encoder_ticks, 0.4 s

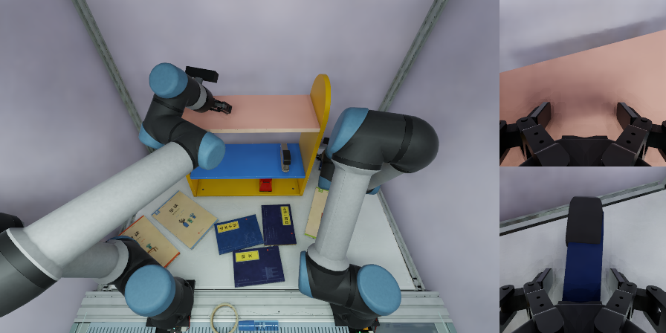R joints -196 -55 122 -192 -92 3, 633 -354 26, 54 -19 -82, -33 -94 -1, 68. L joints -216 -106 113 -139 -79 -12, 519 152 432, 65 -23 -73, -34 -94 0, 78. Camera -133 32 898, 64 1 -77, 0 -100 -1
-183,1427,3433,-137,1003,2081,68,-411,846,3334,461,1148,1910,78

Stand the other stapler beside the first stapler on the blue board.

-184,1433,3429,-140,1004,2081,28,-412,850,3339,465,1148,1910,78
